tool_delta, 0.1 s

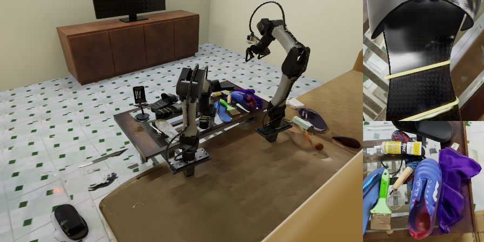R 422 509 1409, -25 87 43, 87 1 48, 93. L 128 767 1178, 11 92 37, 96 0 -29, 89. Camera 826, 0 56 83, 100 1 0

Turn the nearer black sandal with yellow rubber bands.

L514502522499505501499
